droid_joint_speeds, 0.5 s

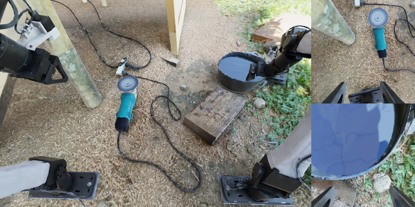R joints -20 111 86 -44 -5 -5, 423 -446 121, 35 -3 -94, -24 -97 -6, 87. L joints -7 63 88 -88 4 7, 211 277 334, 44 -12 -89, -26 -97 0, 56. Camera -82 -4 600, 61 3 -79, 3 -100 -2

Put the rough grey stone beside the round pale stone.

[-0.27, -0.18, -0.50, 0.30, -0.20, -0.51, 0.04, 0.00, 0.00, 0.00, 0.00, 0.00, 0.00, 0.39]
